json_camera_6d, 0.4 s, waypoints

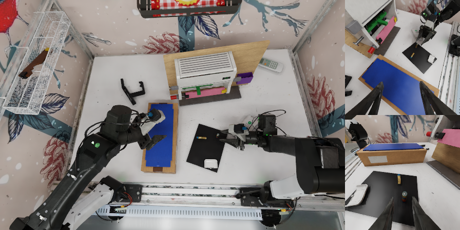R 219 92 819, -91 -2 41, 19 -91 37, 35. L -51 52 698, 72 -10 68, 48 79 -38, 71. Camera 853, -8 -39 -92
{"right": {"position": [0.219, 0.092, 0.819], "rotation": [-0.368, -0.416, -0.831, 0.186, -0.909, 0.373], "gripper": 0.035}, "left": {"position": [-0.051, 0.052, 0.698], "rotation": [0.503, -0.602, -0.620, 0.476, 0.792, -0.383], "gripper": 0.071}}

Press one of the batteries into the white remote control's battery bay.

{"right": {"position": [0.211, 0.091, 0.832], "rotation": [-0.378, -0.428, -0.821, 0.211, -0.903, 0.373], "gripper": 0.034}, "left": {"position": [-0.051, 0.052, 0.698], "rotation": [0.503, -0.602, -0.620, 0.476, 0.792, -0.383], "gripper": 0.072}}
